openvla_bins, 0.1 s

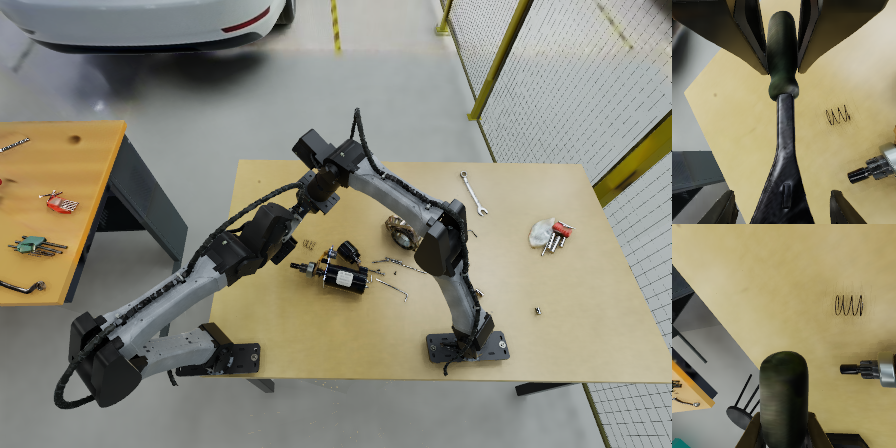R -79 -45 914, -43 37 82, 72 69 7, 24. L -133 16 866, 12 -23 96, 70 71 8, 53. Camera 957, 1 -52 -86

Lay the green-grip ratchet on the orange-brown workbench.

128 128 128 128 128 128 0 128 128 128 128 128 128 133
